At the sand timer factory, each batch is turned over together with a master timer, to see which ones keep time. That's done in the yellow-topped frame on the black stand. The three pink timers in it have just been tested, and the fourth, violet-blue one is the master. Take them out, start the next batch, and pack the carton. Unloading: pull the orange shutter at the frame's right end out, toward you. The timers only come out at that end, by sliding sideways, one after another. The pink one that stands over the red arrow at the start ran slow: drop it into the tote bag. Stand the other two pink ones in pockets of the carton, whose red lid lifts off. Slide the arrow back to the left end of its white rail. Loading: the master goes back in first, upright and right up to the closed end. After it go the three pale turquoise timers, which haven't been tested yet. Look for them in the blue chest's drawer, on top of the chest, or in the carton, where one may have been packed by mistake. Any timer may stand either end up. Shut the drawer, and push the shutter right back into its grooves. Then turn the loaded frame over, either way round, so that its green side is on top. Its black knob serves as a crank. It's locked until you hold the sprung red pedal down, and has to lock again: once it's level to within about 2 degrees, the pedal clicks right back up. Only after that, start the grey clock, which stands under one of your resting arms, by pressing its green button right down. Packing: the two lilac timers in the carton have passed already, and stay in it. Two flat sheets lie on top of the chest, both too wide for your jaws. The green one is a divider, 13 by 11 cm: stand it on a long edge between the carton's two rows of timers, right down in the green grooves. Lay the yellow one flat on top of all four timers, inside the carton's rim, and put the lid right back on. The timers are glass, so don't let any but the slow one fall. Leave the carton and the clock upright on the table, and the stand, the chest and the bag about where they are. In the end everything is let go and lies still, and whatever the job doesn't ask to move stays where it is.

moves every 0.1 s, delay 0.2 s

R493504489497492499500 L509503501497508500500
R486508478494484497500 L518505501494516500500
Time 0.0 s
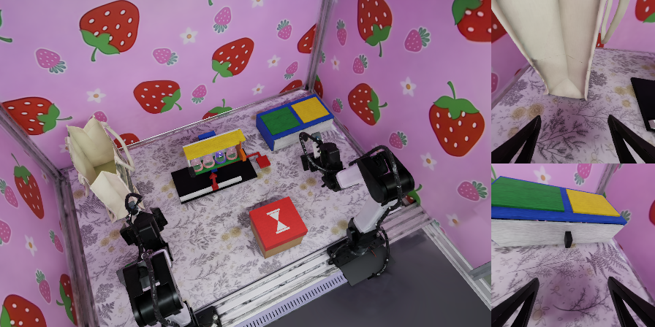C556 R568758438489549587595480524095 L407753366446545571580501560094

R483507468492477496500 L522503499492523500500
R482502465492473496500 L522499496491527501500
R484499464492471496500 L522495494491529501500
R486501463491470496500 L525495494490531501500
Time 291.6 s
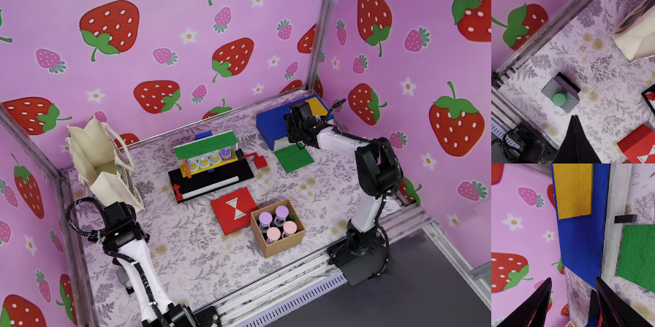C556 R542736453482561577521579442060 L414734324470595510525497597000

R503459494532508516500 L494501493499498503500
R503464494528507515500 L496501495499499503500
R504466493528508515500 L497501495498499503500
R505466494529510517500 L498501494498499502500
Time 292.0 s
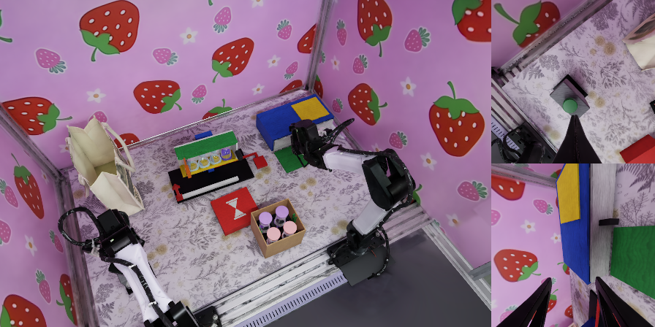C556 R546738444484549586516587453060 L412736321469595508519498598000

R507474491529511517500 L498502494498499502500
R507477493528512517500 L499502494
R504479500527512516500 L499501496
R503486504524512514500 L498500498
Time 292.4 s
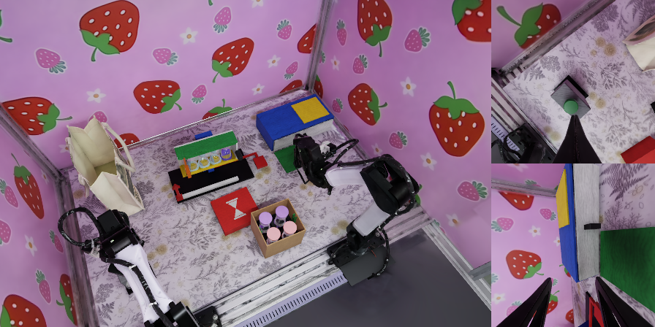C556 R550743437490537592510593464060 L411736321468594507518499598000

R500490509522511512500
R498488512520510512500
R496485514519509511500
R495477512518506511500
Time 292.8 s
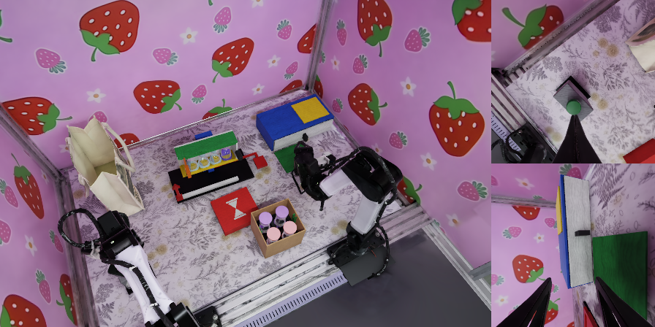C556 R552750435499528596507596472060 L411737320467594506518500598000

R493475514517505511500
R491474515516504511500
R489478516515503509500
R490481514513503508500
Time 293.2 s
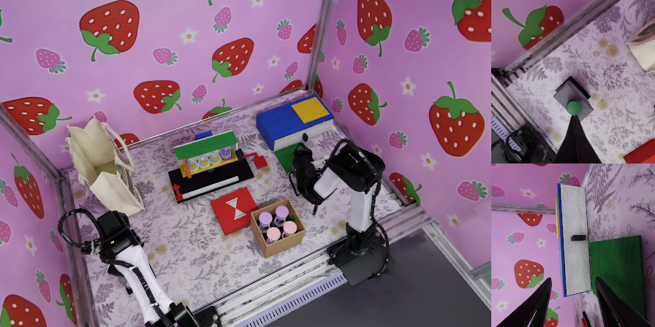C556 R553753436505523597504597477060 L411737320467594506518500598000

R490482513513502507500
R490481513512502507500
R490482513512502507500
R491481511512502507500
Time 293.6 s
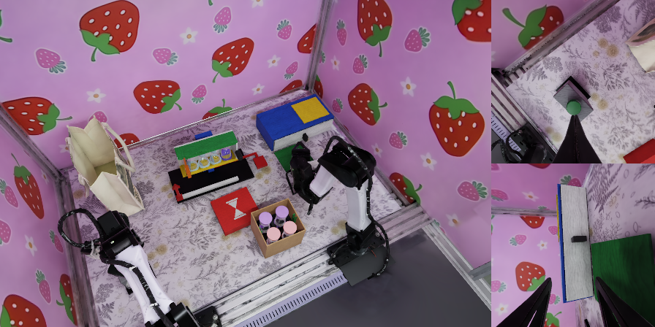C556 R552755439508520598504598480060 L411737320467594506518500598000

R492481509511501507500
R493480507510500507500
R492479507510499508500
R492479507510499508500
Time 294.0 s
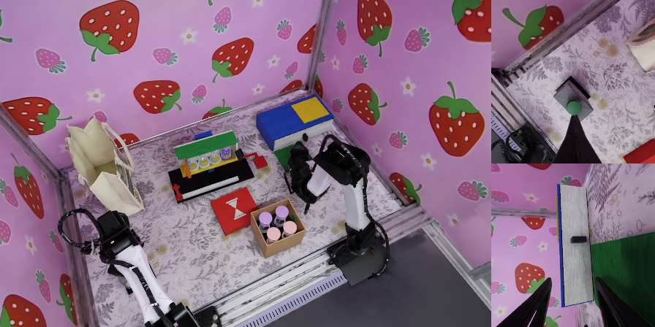C556 R552756440510518598504598481060 L411737320467594506518500598000

R492479507510499508500
R493481506510499507500
R495484504508499506500
R496486503507499505500
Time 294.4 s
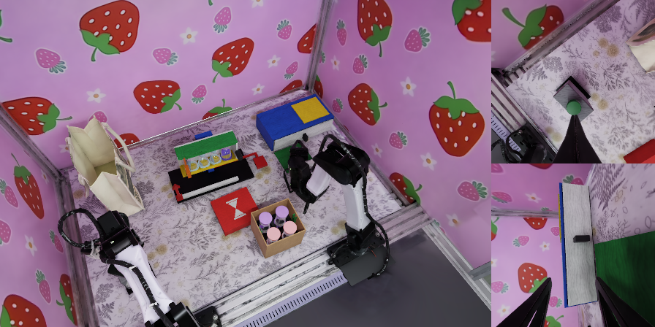C556 R551754441510516598502599484060 L411737320467594506518500598000

R497487502505500505500
R497491501504500504500
R498495500
hold
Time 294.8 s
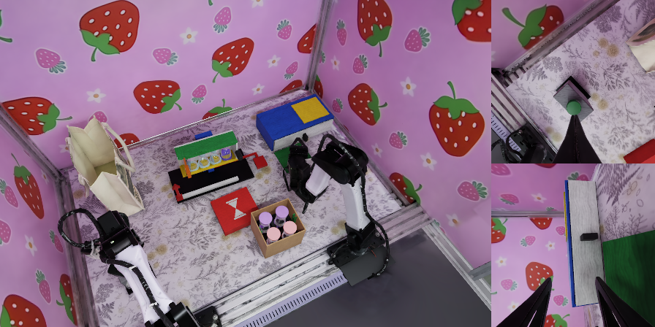C556 R550751442509511599498599489060 L411737320467594506518500598000

hold
R501502500
R501502500
R501502500
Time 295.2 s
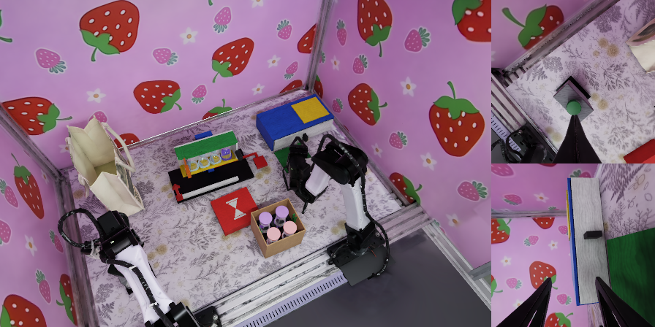C556 R549750442509509599497600491060 L411737320467594506518500598000

R501502500
R501502500
R501502500
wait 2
R498512499493494497500 L497511504502500502500
R495523498488488494500 L494522508504500503500
R499523497483483492500 L497532504502500502500
R505516496480480491500 L501535500500500500500
R514506497480479493492 L501523499
R517503497479477493492 L502513498499500499500
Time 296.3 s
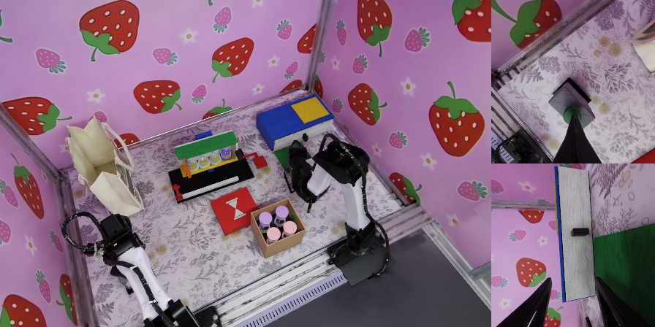C556 R549756442501520598503598480060 L410743320466594507518499598000

R519513495476476491484 L502508497
R519522492473475490484 L504509496
R514527491471475490484 L504509496
R509523493471475492484 L504509496
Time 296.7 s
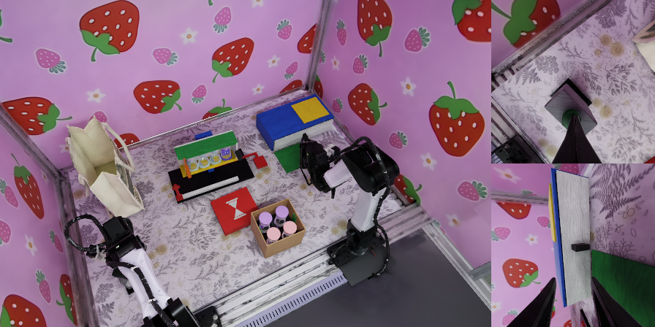C556 R559754444489537592511593464044 L410746321465593508518498598000

R504519494472476493484 L505498494497500498500
R504517492473477494484 L507487492496500497500
R504515493473477494486 L505477494497500498500
R506515496472478494489 L502469498
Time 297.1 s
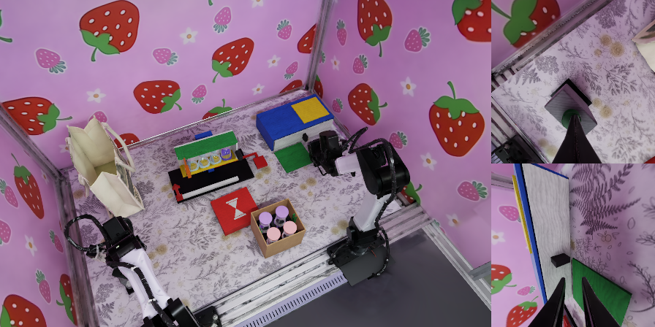C556 R565760446478561576525579444020 L410745320466594507518499598000

R504519503476481495492 L502478498
R502522507481485496500 L504490496
R497529504488490498500 L506499494498500498500
R495532504494494500500 L504500495
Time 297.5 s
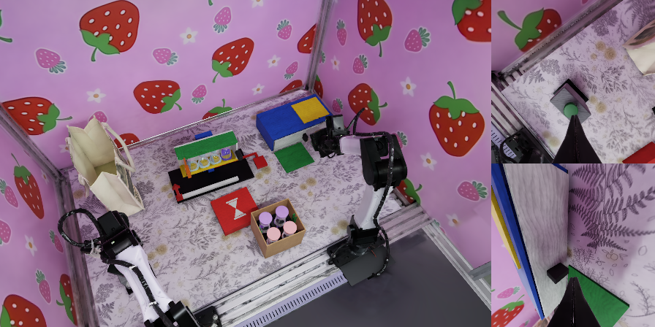C556 R568762451471576558538565434000 L410738321465593508518498598000

R496523499496496501500 L503499497
R496510500499497501500 L503499497
R498505497 L503499498
R498505496498498500500 L502499499
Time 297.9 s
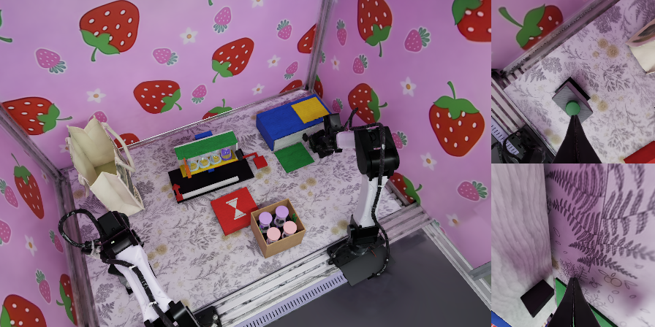C556 R567771453469581550542559431000 L410738320467594506518500598000

R492504493498500500500
R484504491498501500500
R476504487
R472505483
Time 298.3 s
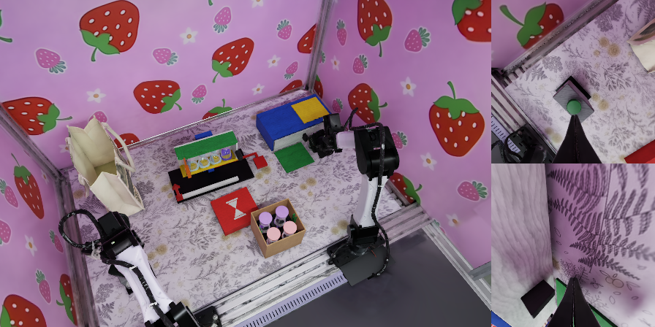C556 R566771453469581550542559431000 L411738320467594506518500598000

R474505480
R476505478497502500500
R476506476496502500500
R475506475496501500500
